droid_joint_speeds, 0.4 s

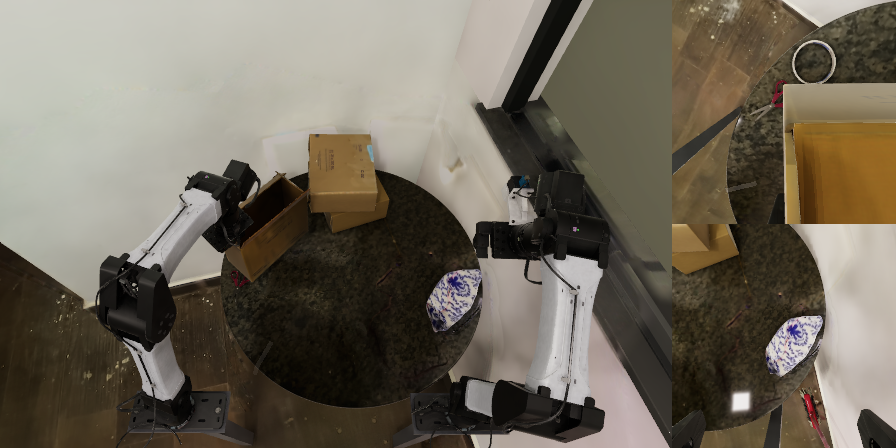R joints -13 76 97 -84 -7 -11, 273 -352 426, 45 2 -89, 0 -100 -2, 95. L joints -18 108 95 -73 -11 -66, 359 225 262, 12 16 -98, 75 -67 -1, 3. Camera -116 -15 1114, 53 -2 -85, 0 -100 2

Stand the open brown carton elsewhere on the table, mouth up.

[0.00, 0.00, 0.00, 0.00, 0.00, 0.00, 0.00, 0.21, 0.46, 0.61, -0.09, 0.03, 0.02, 1.00]
